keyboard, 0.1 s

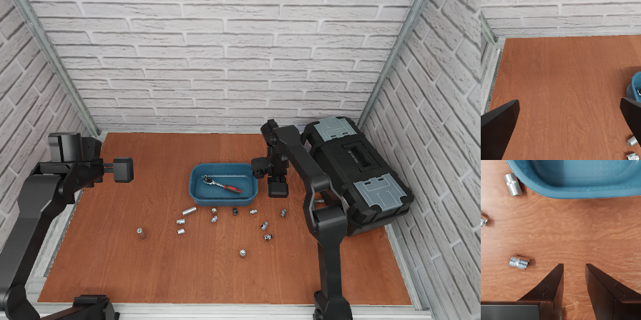R 129 781 532, 1 100 6, 3 -6 100, 18. L -360 602 467, 1 64 77, 100 1 -1, 86. Camera 883, 1 78 63, 100 -1 0

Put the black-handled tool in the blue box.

R> d25 f4 s5 k1 q2 l2 z4
